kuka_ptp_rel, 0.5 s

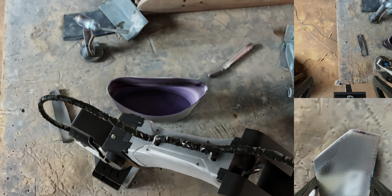R joints 58 116 81 -45 0 1, 217 71 21, 9 15 -99, 84 -54 0, 77. L joints 14 78 99 -85 6 12, 278 330 298, 45 0 -89, 0 -100 0, 93. Camera 2 1 859, 40 -1 -92, -7 -100 -2

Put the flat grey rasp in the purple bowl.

R: PTP_REL {A1 0.11, A2 -0.20, A3 0.45, A4 -0.50, A5 0.02, A6 0.11}
R: GRIP(93.2)
